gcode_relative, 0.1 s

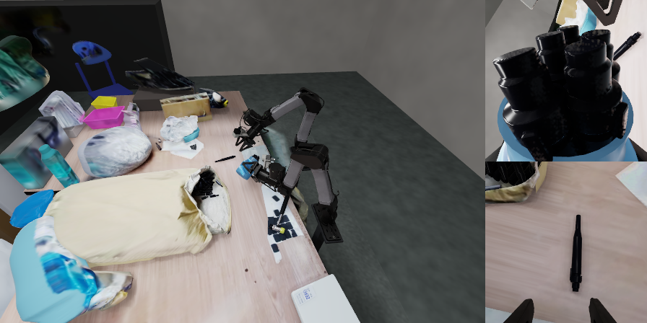R 379 -254 98, 68 20 -70, 35 -93 7, 50. L 352 -65 110, 73 -69 -4, -32 -28 -91, 83. Camera 461 783 954, -7 -73 -68, -100 9 0

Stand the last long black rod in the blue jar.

T1 G91 G1 X1.6 Y-2.1 Z-6.9 A0.5 B-0.2 C-0.7 S50.3
T2 G91 G1 X0.4 Y0.3 Z0.6 A0.0 B-0.3 C0.0 S41.9
